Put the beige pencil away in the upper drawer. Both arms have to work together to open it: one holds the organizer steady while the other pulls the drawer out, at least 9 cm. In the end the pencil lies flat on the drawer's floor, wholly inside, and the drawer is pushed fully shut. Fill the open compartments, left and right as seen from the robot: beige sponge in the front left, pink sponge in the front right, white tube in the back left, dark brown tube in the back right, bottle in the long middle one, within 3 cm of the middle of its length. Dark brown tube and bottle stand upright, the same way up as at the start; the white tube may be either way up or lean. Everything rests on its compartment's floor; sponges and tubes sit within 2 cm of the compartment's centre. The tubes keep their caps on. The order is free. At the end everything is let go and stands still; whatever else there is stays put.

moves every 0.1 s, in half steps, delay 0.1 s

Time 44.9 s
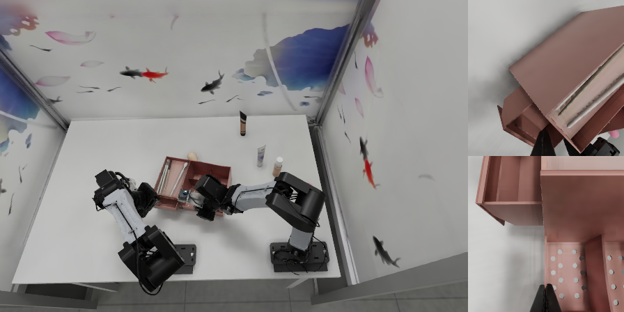C559 R457739339438578512519500598003 L427721341533587537557450566000

hold
hold
L497514499
L494528500
L494544500
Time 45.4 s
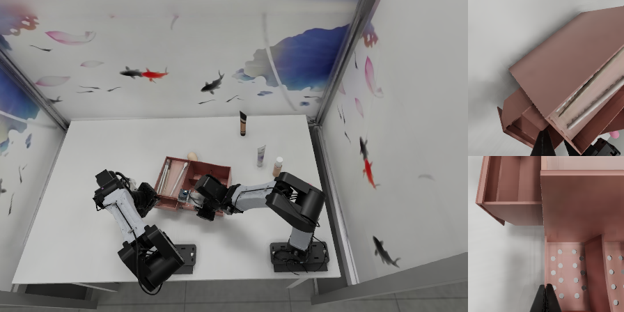C559 R457739339438578512519500598003 L427722341534587537556450566000

L495550504
L493532505
L492514507504502505500
L490502497501510508500
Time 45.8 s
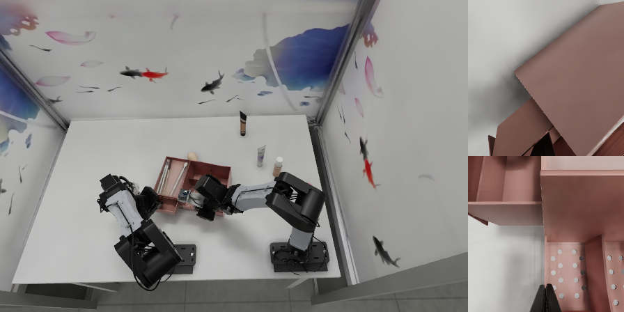C559 R457739339438578512519500598003 L428729341535587535555450567000

L487502488498516511500
L483502472491528516500
L483500459487536522500
L479498448482542528500
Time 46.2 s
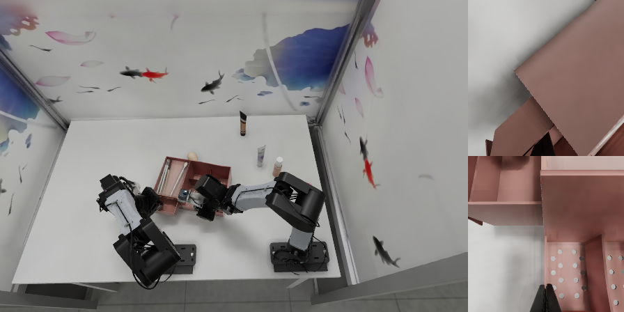C559 R457739340438578512519500598003 L428729339536588532561452563000

L479498444481546530500
L482496456486536524500
L483496459489536523500
L484494461491534522500
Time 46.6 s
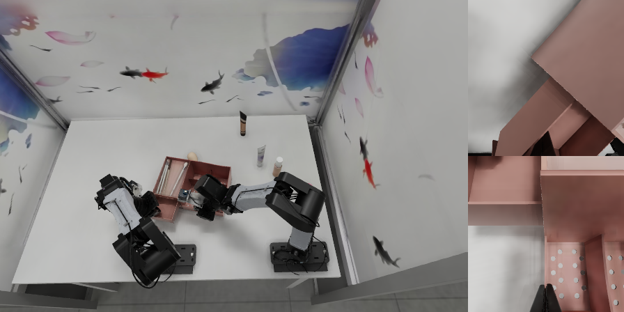C559 R457739340438578512519500598003 L426730333531593519576463554000

L482492464491534522500
L486492473494526517500
L487492477493522515500
L486492480495520515500
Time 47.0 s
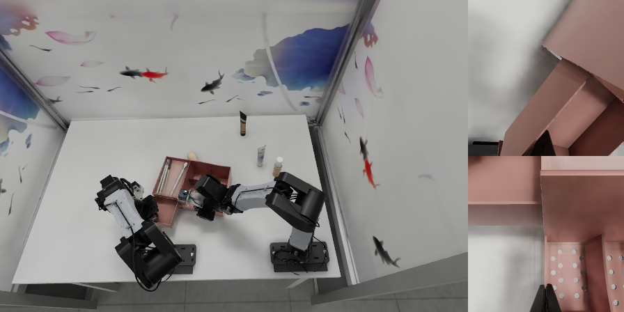C559 R457739340438578512519500598003 L425730329526596512585471545000

L487490477495522517500
L487490477495522517500
L489492476495522515500
L493492481495518510500
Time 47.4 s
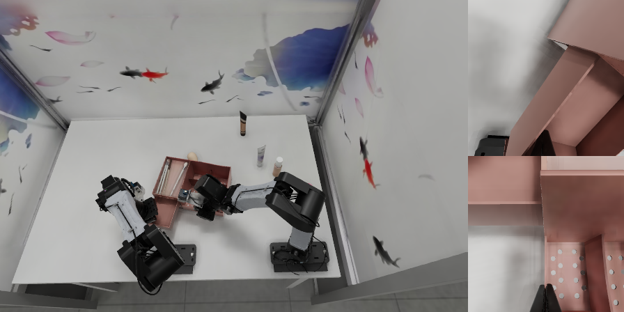C559 R457739340438578512519500598003 L424730326520598508590478538000

L494494485496514506500
L497494491498510505500
L497494492499506503500
L498494494
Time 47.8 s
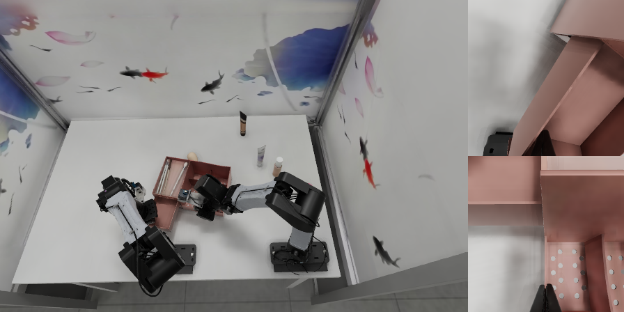C559 R457739340438578512519500598003 L423730325518598506592481534000

L498494494
L500494496
L501494497
L502494499
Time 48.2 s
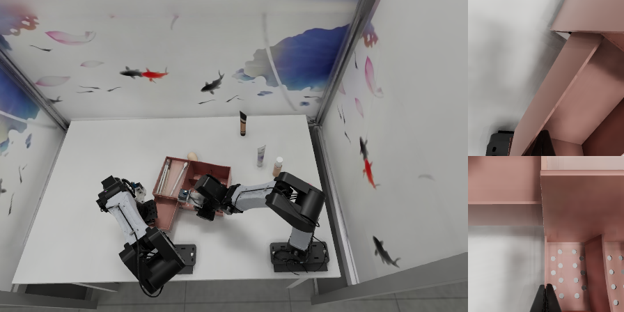C559 R457739340438578512519500598003 L423730324517598505593482532000

L500496500
hold
hold
hold
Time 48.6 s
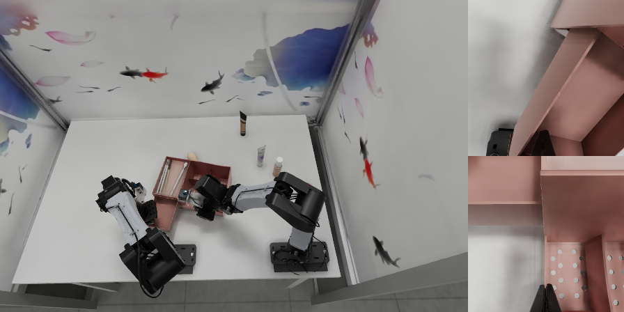C559 R457739340438578512519500598003 L423729324517598505593482531000

R500494500501500502519
R501490502501500502519
R499464503501500504515
R486426507506500511500
R496402508507500514500 L501484508
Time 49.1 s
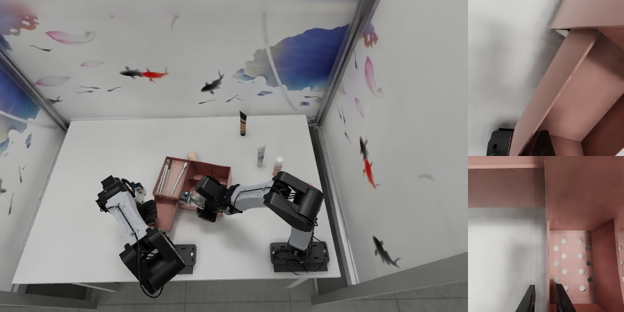C559 R459742338443582510519502598021 L423729324517598505593482531000

R507384508508500516500 L503470514
R534370507509500520500 L505450519500500500500
R562368505510498522500 L509442518
R570380500509496520500 L515446524497504499514
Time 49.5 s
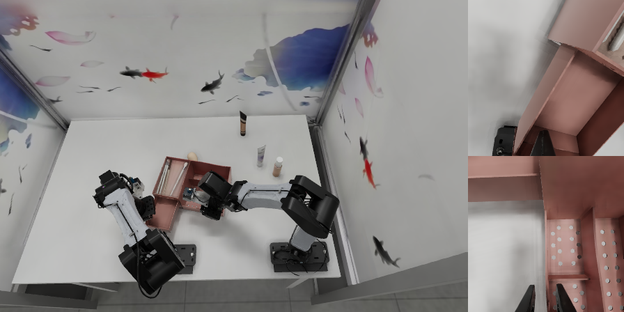C559 R466732338444582510522502598021 L422723327515599507594483529000

R573404490508492516500 L519454529496506501507
R567422484507490512500 L523462534497508503505
R545442483506490511500 L515476524
R543438484507490512500 L510478533498504505506
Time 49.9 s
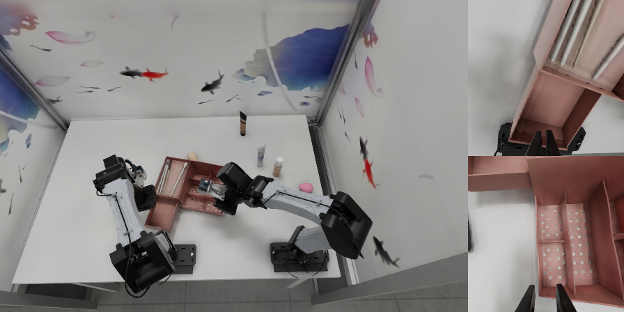C559 R479721338443581513524502597021 L424715333514599508596485522006

R548434487507490514500 L508476544499508509506
R560424489509490514500 L509468560502514512500
R541430489510490516500 L505476547502508510500
R539432486510488516500 L505492549504508511500
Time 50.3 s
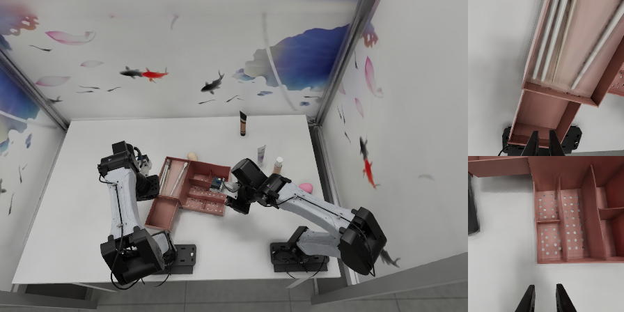C559 R489715337444582512525503597021 L427710340512599508598487513011

R543424489510488516500 L510504556505510513500
R550412492513490519500 L514508572509514514500
R534414494516488520500 L508506567511510513500
R526424488515484518500 L501510561513506512500
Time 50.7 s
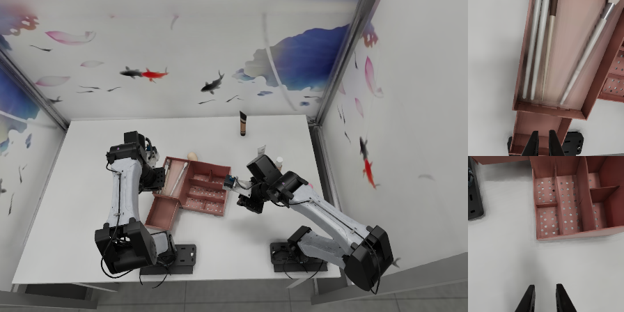C559 R500710336444582511526505596021 L430709348508599507600492504011

R521436488514484516500 L499512556512506510500
R519438493514486516500 L500514553512506509500
R513436495517488517500 L501514549510506509500
R507440495520486518500 L501512544509504507500
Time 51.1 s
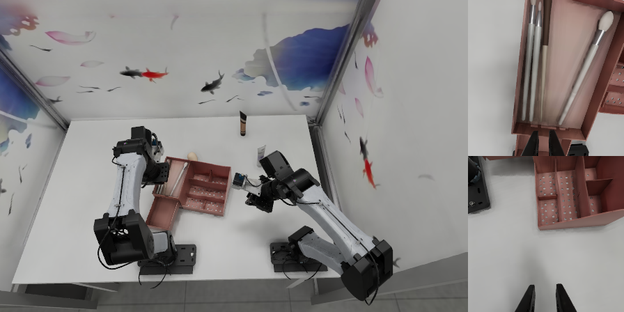C559 R506706334444583509525507597021 L430711354505599510600495499011

R503442497520488518500 L501510538509504507500
R501446497520488518500 L500508534508502505500
R498444501521488518500 L500508534508504505500
R498446501521490518500 L501510532508504505500
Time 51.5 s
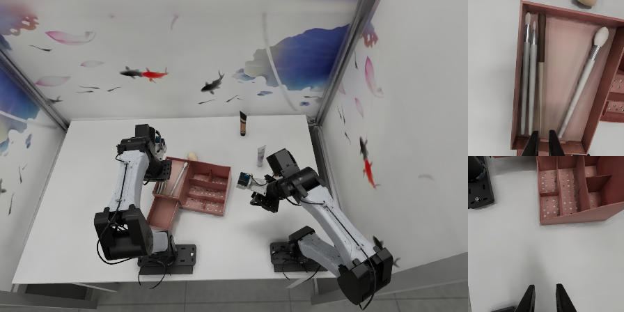C559 R509704333444582508524508597021 L431713357504599513600496496011

R497446503521490518500 L501510532508504505500
R493450505521490516500 L501506525507502506500
R487452505521490516500 L499506520504502505500
R485456506521490516500 L499506515
